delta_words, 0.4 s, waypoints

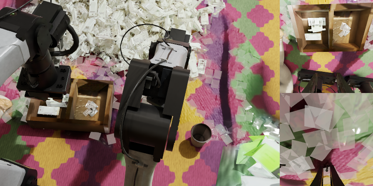R 68 857 421, 0 100 -1, 49 1 87, 13. L -199 707 366, 0 100 -2, 100 0 -9, 34. Camera 870, 0 88 47, 100 0 0

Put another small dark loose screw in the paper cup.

R away 1 tipaway 0 close 13 L open 1
